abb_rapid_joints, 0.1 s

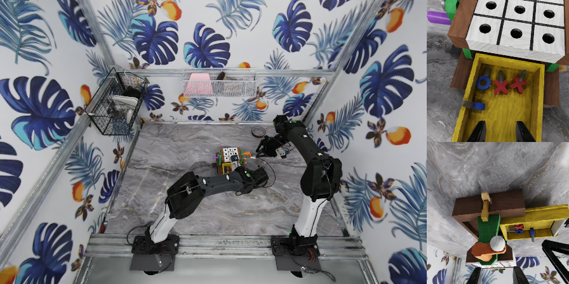R joints 6 113 103 -71 -31 105, 399 -175 158, 6 53 -84, -99 11 0, 29. L joints -63 122 96 -50 -44 -73, 309 -49 99, 70 16 -70, 26 -97 3, 28. Camera -137 54 907, 63 0 -78, 1 -100 0
T_ROB_R: MoveAbsJ [6.5,113.4,102.7,-70.9,-31.0,105.1], vmax, fine, tool0;
T_ROB_R: g_MoveTo 29.3;
T_ROB_L: MoveAbsJ [-63.2,122.4,96.1,-49.6,-44.1,-73.3], vmax, fine, tool0;
T_ROB_L: g_MoveTo 28.4;

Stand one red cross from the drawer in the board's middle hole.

T_ROB_R: g_MoveTo 30.9;
T_ROB_L: MoveAbsJ [-62.1,125.8,98.2,-49.3,-43.5,-72.6], vmax, fine, tool0;
T_ROB_L: g_MoveTo 24.1;
